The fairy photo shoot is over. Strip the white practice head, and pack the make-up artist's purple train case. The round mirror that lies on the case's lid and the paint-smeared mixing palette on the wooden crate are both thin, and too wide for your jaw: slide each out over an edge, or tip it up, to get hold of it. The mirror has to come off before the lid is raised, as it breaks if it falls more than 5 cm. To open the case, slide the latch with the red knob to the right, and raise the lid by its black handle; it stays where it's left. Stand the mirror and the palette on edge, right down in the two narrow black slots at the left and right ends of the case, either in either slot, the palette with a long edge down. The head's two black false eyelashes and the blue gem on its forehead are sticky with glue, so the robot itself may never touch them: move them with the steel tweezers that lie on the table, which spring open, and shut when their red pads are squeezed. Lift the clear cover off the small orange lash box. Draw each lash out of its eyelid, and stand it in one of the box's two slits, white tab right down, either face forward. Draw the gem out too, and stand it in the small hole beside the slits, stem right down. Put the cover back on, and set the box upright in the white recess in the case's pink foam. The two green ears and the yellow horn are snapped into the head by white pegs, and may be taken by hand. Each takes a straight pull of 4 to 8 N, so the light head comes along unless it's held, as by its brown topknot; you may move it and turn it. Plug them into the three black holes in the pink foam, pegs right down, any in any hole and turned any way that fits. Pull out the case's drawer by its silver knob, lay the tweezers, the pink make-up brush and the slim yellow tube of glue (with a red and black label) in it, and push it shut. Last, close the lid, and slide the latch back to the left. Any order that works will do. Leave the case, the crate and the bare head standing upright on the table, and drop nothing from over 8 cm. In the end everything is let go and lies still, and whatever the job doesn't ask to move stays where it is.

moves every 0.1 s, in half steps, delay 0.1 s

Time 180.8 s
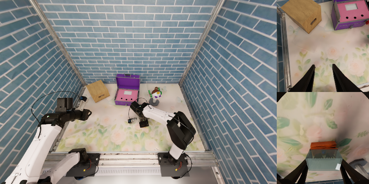C550 R514691329515599509483494598073 L412658327515582555597497477043

R502502497
R502502497
R501502498
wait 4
R504504505
R508504510499498502500
R508504510
R506504506
R506504506
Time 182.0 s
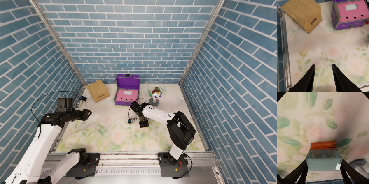C550 R514691329515599509483494598073 L412658327515582555597497477043

R509506508491498506500
R510510511486496515500
R510514511480496520500
R511516512479496522500
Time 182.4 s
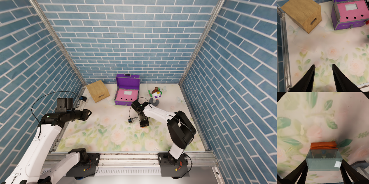C550 R514692330509600503483499599073 L412658327515582555597497477043

R510512511486496515500
R508510510493494507500
R506508509
R506508509
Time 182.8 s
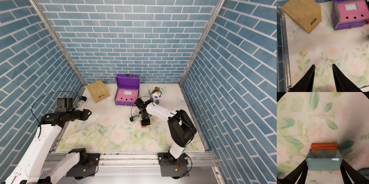C550 R515693330502600497483503598073 L412658327515582555597497477043

R506508509
R506508509
R505506508498500499517
R505506508499500497517
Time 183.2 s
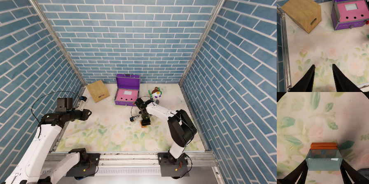C550 R515694331503600497481503598079 L412658327515582555597497477043

R503500507500500500511
R498486506
R495484504504500505500
R495484504504500505500
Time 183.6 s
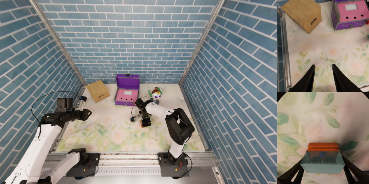C550 R516696331505600496482505598089 L412658327515582555597497477043

R493484503504500505500
R494486501
R494488501
R496494500
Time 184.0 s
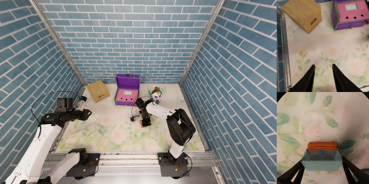C550 R516694332504600498481503598089 L412658327515582555597497477043

hold
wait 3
R497500493
R498500489
R499500490
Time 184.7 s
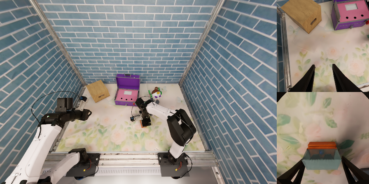C550 R516694332503600498481503598089 L412658327515582555597497477043

R501502491
R501504491
R504506491
R504506491
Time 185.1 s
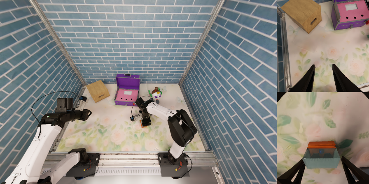C550 R516693332502600498481502598089 L412658327515582555597497477043

R502506489
R501506491498502499481
R500504496498500499481
R499502497500500500489
hold
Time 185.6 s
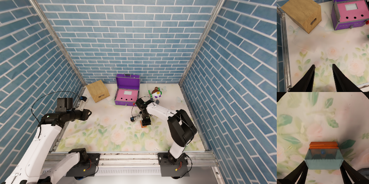C550 R516694331503600498482503598073 L412658327515582555597497477043

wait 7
R500500500
R500498500
R497498501
R494498498
R489498498
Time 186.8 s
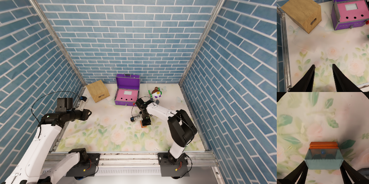C550 R516694331503600498482503598073 L412658327515582555597497477043

R488498500
R490498501
R493498503
R495498504
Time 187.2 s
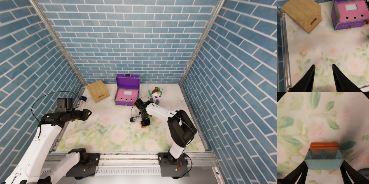C550 R515694330503600498481502598073 L412658327515582555597497477043

R495498504
R495498504
R495498504
R497498505
R498500503
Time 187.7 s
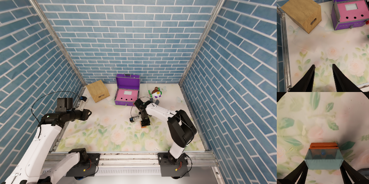C550 R514693330503600498482502598073 L412658327515582555597497477043

hold
hold
hold
hold
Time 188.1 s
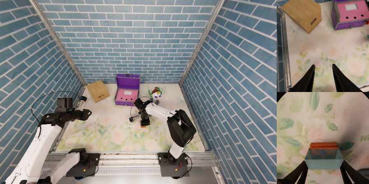C550 R514693330503600498482502598073 L412658327515582555597497477043

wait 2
R502502501501500491500
R500504500503500485500
R500504500504500479500
R503506499506502476500
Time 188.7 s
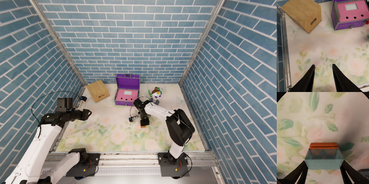C550 R513694330505600498481503598073 L412658327515582555597497477043

R509504501506502480500
R511504502504502486500
R512502503504502491500
R512502503503502492500
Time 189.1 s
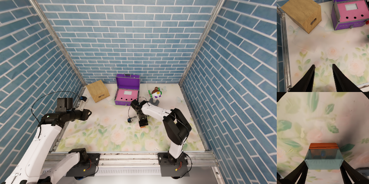C550 R512694330512599499481503598073 L412658327515582555597497477043

R511502502503502492500
R511502502503502492500
R510502499502500494517
R509502501502500494517
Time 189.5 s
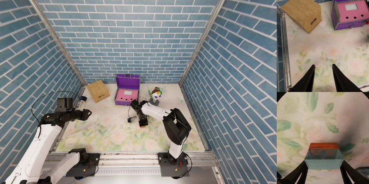C550 R512694330513599499482503598076 L412658327515582555597497477043

R507502500500500496511
hold
hold
hold
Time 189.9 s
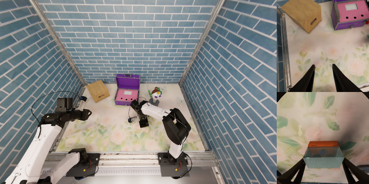C550 R514694331516599500482502598089 L412658327515582555597497477043

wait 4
R499472497 L540500500504512498500
R499442497 L582500498508526495500
R512412500503514509500 L615508498510536495500
R526392500509530515500 L619510501513536492500
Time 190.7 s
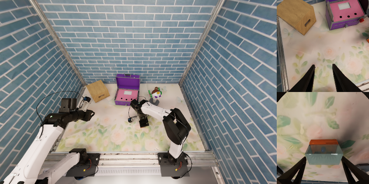C550 R514691331516599500483503598089 L420659327522582553594497467043

R554386497513552525500 L618514505515534491540
R573388502517572530500 L621516509516532489540
R582406503519582536500 L626518512516534489528
R583428497518586535500 L628520516516534486508
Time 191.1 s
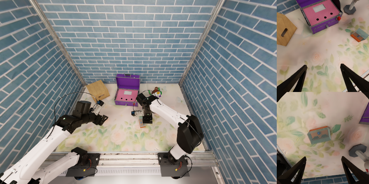C550 R523674332506600506507493599089 L440664325537579549583496444084

R583446494517586537500 L628520519519534486500
R575448501519586541500 L631520518520536484500
R575450506522586543500 L637518517518538483500
R572448513528586545500 L639514516517540480500
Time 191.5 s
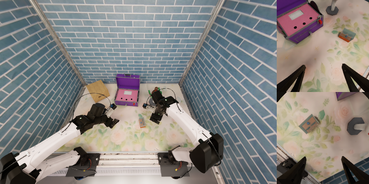C550 R542664329494599516556490582089 L462672325551575542567496426089

R572450518533586545500 L642514513519542479500
R572452521536584544500 L645512508519546479500
R568456527537578543500 L646514506519548479500
R564458534536572540500 L649510506518548476500
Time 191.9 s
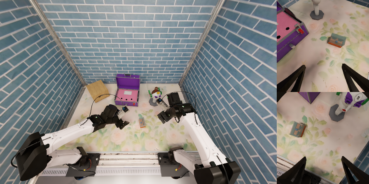C550 R556659327489594531585493552089 L479679326561572533552495415089

R538464551530554534500 L651502510519548474500
R517470566526536526500 L654498509520550470500
R487460601520516517500 L633496508517544473500
R470446628517504511500 L612498503515538476500
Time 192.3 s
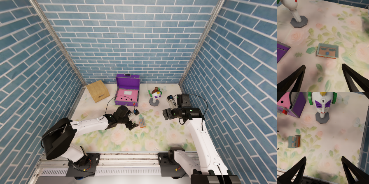C550 R563657330488590542597501526089 L500687326571568520532495405089

R461428653519498508460 L574498500513526480500
R458424656521496504460 L549502501511518483500
R462434651518496502470 L528496501508512488500
R464444648515496503491 L519494500507508490500
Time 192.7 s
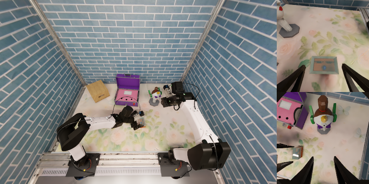C550 R557651351484589542596504527049 L509690327577562515521496402089

R466456637512496500495 L516492498504508493500
R469466625507496500500 L513494499503506495500
R470474612506496499500 L509498497502506497500
R473480604506496499500 L509498497502506497500
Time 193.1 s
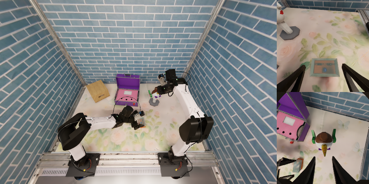C550 R551647374482588543595504531042 L510690327578561515520498402089

R481490573 L509498497502506497500
R490496548 L508498498
R498506522 L506496499
R499508516506500499500 L504494500
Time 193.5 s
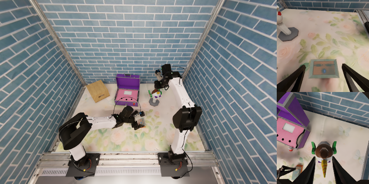C550 R548648384482589542595504532042 L511690327579560513518498402089

R499504516507500500500 L503494502
R499502516508500498500 L503496502
R500496519510500499500 L501496503
R499494521512500500500
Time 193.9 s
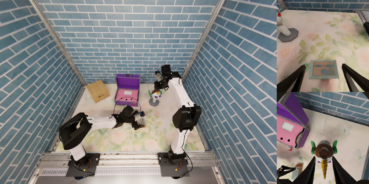C550 R548649384482590540595505532042 L512690327579559513517498402089

R499492521512500500500
R500492519512500500500
R501488517512500500500
R501488513509500501500
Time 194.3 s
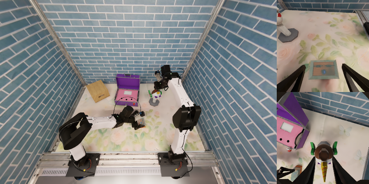C550 R548650385482589542595504532042 L512690327579559513517498402089

R500486507507500500500
R501488503
R503490499
R502492497
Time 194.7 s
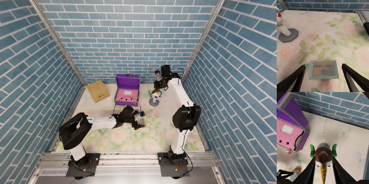C550 R548650387482588544595504532042 L512690327579559513517498402089

R500492496
R500494496
R500492496
R500494496
R500496496
hold
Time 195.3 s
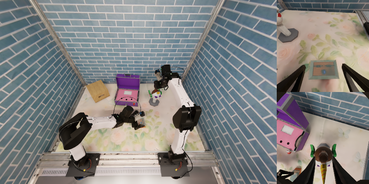C550 R548649387482587545595503532042 L512690327579559513517498402089

hold
R501504498
R501504498
R501504498
R501504498
R501504498
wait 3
R500514500 L500512500
R500524500 L500526500
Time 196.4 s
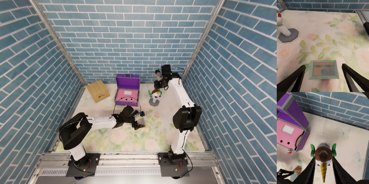C550 R548649386482588545595503532042 L512690327579559513517498402089

R499532502 L499538502
R497524508 L497550501
R497504515509500501500 L495544497
R496496517512500500500 L493544496
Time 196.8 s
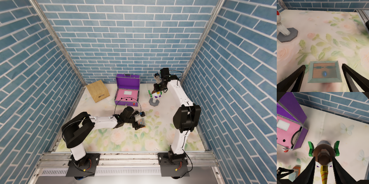C550 R548656384483590540595504532042 L512693327580559513517498402089

R496496517513500501500 L493538496
R496502514511500502500 L493540496
R497500512509498501500 L493538493
R495490516509498501500 L492534495
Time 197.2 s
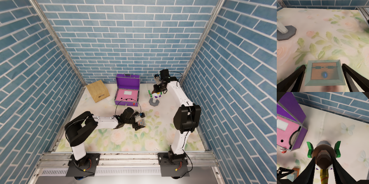C550 R548659384482590541595504532042 L513696328580559513517499401089

R496486514509500501500 L492534495
R497488512509500501500 L490536493
R497488512509500501500 L490540493
R495488511506500502500 L490536493
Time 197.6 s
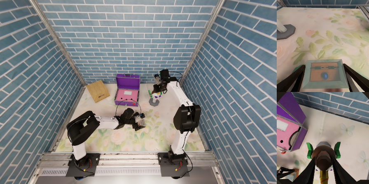C550 R548659385482589542595504532042 L513698328580558513517499401089

R497488508506500502500 L490530493
R498488506 L490524493
R497490505 L490522493
R498494503 L490522493
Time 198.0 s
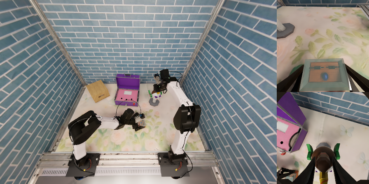C550 R548658386482588544595503532042 L513700328580558513517499401089

R499496502500500500483 L490524493
R498500499500500500483 L490522493
R498500499500500500491 L493512496
hold
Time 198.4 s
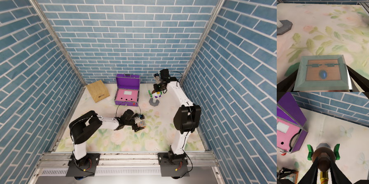C550 R548657386482588545595503533028 L511703326579560512517498401089

hold
hold
L501498503500500500482
L499500502499500502482
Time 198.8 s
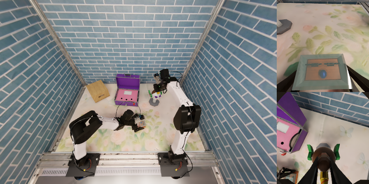C550 R548657386482588545595503533028 L511703326580559512517498401086

L499498502499500502489
hold
hold
hold
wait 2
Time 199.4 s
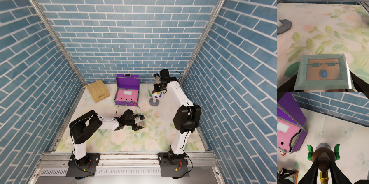C550 R548657386482588545595503533028 L511703327580559512516498401074

R500500500500500500490
R500500500500500500490
R500500500500500500491
hold
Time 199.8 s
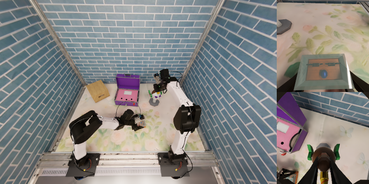C550 R548657386482588545595503533028 L511703327579560512516498401074

hold
L500500500500498500493
L500500500500498500493
L500500500500498500493
hold
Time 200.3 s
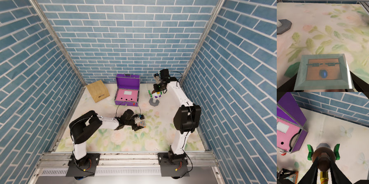C550 R548657386482588545595503533028 L511703327579560512516498401074

hold
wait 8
R500482500 L500468500
R501466498 L498438499
R500464496 L496412507501498498490
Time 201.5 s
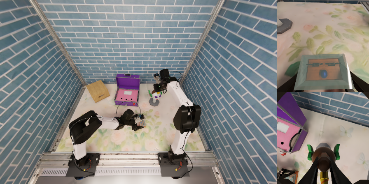C550 R548657386482588544595503532028 L511702326578561513518497402074

R498462499 L502390516504496493490
R499470483 L500380545505486492490
R499474461 L488382571505474492504
R499472435507500500490 L468390601504458493500
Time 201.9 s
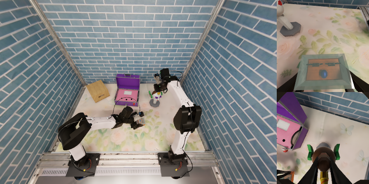C550 R548657383483590541595503532028 L509690328576563516523497403074

R499466423511500502490 L457396618506448494490
R499466423511500502490 L450406629507440493490
R499470428512500503490 L448408636508436491490
R499482435513500501490 L445416641510434488504
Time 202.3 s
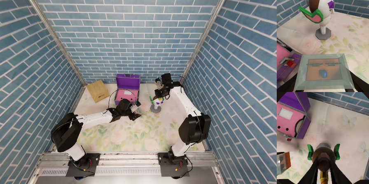C550 R548656367483591539594503533028 L501680344569563536548497412074

R498496437512500503490 L443418647513432487500
R499500457512500503490 L443430651515430484490
R498498477512500503490 L441448654514428483490
R496498502512502503490 L439472656514426483504
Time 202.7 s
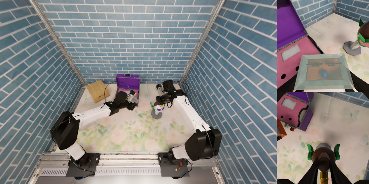C550 R549657354483590540594503534028 L491671363554560559575498434074

R494502513511502502490 L437482657516426482500
R495502516508502503490 L438488658520426480490
R495500518506500502490 L438486658527428477490
R494500520 L454490627526442479504
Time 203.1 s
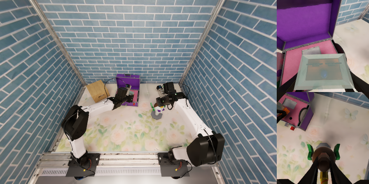C550 R549657352483589542594502534028 L481675383531558575594496465074

R494500520 L467492595526458481500
R494500520 L485494560521476485490
R494502520 L501494543522488488490
R495500518 L506484535519494489504
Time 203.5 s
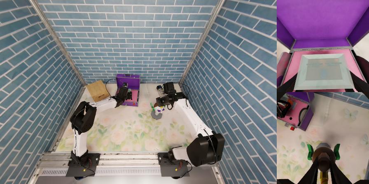C550 R549657352483589542594502534028 L476681393517554582599494484074

R496500517 L505478532518496490500
R498500511 L504478527516496494490
R498500506 L504482524513496494490
L502484523513498494490
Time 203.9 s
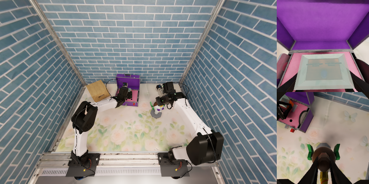C550 R548657354482588544594502534028 L476680395516551584599492486074

L505484522512498496504
L504484519512500496500
L502484516509500497490
L501480513508500498490
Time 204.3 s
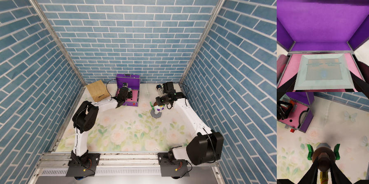C550 R548657355482588544594502534028 L477681396516549586599491486074

L502484508
L501488506503500499504
L503492502
L502498501499502502490
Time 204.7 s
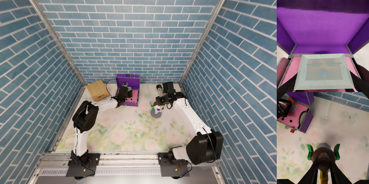C550 R548657355482588544594502534028 L477679398517546587599490487074

hold
hold
L499506497499500502504
L499506497
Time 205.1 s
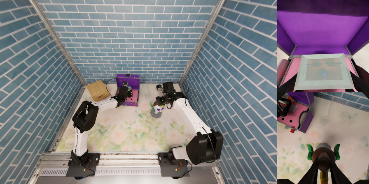C550 R548657355482588544594502534028 L477678398517546587599490486074

L499506497497500501490
L499506497
L499506497
L499504497497500501504
